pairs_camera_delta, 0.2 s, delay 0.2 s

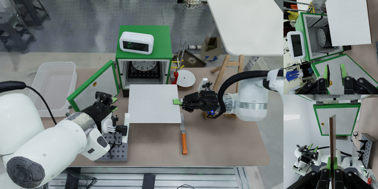R 145 34 766, -100 -2 1, 0 55 83, 7. L -99 31 625, 32 -31 89, -5 94 35, 28. Camera 867, -1 -56 -83

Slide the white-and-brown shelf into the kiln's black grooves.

R: position x=-41 y=-15 z=+4 rotation rx=-0.1 ry=+0.3 rz=+0.3 grip=-7 | L: position x=+37 y=+17 z=-5 rotation rx=+13.6 ry=-4.1 rz=-5.5 grip=+1
